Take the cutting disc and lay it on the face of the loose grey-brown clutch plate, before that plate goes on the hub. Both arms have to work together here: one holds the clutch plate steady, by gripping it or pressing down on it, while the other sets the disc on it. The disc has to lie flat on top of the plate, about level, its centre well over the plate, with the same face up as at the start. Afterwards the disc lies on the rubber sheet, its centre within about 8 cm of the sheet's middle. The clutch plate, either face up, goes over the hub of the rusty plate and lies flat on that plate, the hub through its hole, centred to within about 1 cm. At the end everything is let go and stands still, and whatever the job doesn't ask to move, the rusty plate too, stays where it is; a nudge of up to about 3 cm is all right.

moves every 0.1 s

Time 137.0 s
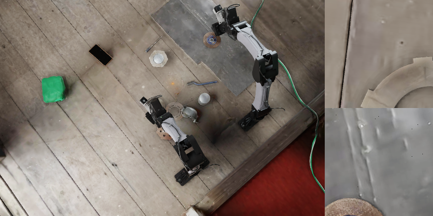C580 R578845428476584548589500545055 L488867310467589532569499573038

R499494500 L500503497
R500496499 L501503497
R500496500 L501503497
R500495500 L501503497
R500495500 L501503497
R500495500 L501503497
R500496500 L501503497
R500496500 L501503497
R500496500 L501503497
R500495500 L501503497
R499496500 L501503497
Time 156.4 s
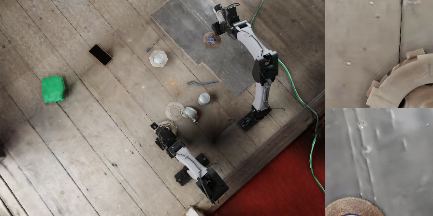C580 R578844428477585548589499545055 L501865276470589533573499569030

L488463513
L488462514
L490466511
L492470508497500498500
L492471508497500497500
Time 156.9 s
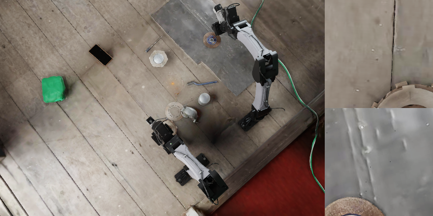C580 R578844428477585548589499545055 L496851283467588536573499569030

L492471508497500497500
L496480504497500498500
L499490499497500498500
L501498496497500498500
L501498497498500498500
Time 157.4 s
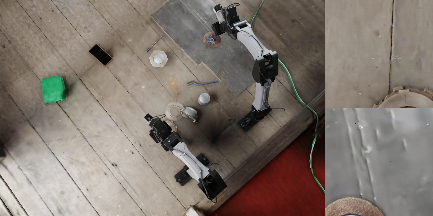C580 R578844428477585548589499545055 L494845285468588535573499569030

L499497499
L499497499
L499497499
L498497499
L498497499
L498496499
L499497499
L498496499
L498496499
L498496499
L498496500
L498496500
L498496500
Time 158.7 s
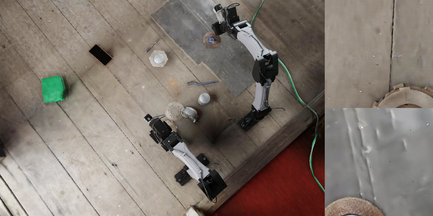C580 R578844428477585548589499545055 L495845284469589534572499569030

L498496501
L498496501
L498496501
L498496501
L498496501
L498496501
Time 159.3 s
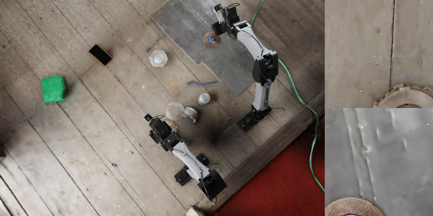C580 R578844428477585548589499545055 L494845284469589534572499569030

done
